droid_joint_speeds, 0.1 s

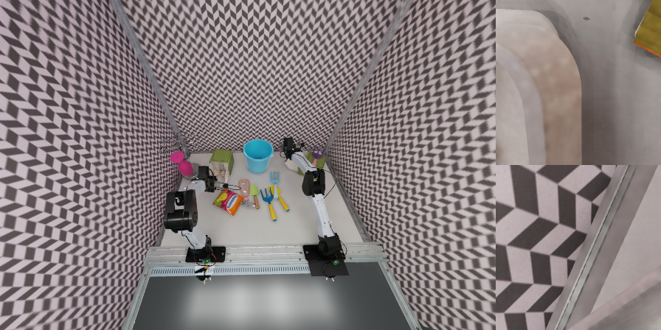R joints 11 154 142 -30 24 72, 682 -243 82, 74 -27 -61, -66 -41 -62, 93. L joints 4 97 54 -14 8 101, 405 305 51, 54 -12 -83, -82 14 -55, 25. Camera -122 75 875, 64 0 -77, -1 -100 -2

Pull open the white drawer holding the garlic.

[-0.02, 0.03, 0.15, -0.09, 0.00, -0.01, 0.00, 0.00, -0.01, 0.00, 0.00, 0.00, 0.00, 0.68]
